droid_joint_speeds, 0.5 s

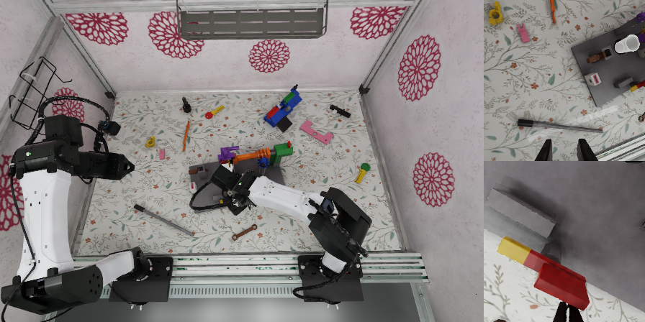R joints 55 103 69 -45 2 15, 210 -12 64, 15 12 -98, 65 -76 1, 0. L joints 12 74 84 -82 21 20, 255 297 267, 35 -30 -89, -23 -95 22, 21. Camera -42 -35 905, 44 1 -90, -1 -100 -2

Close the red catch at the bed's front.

[0.07, -0.09, 0.15, -0.32, 0.09, 0.07, 1.00, 0.00, 0.00, 0.00, 0.00, 0.00, 0.00, 0.77]
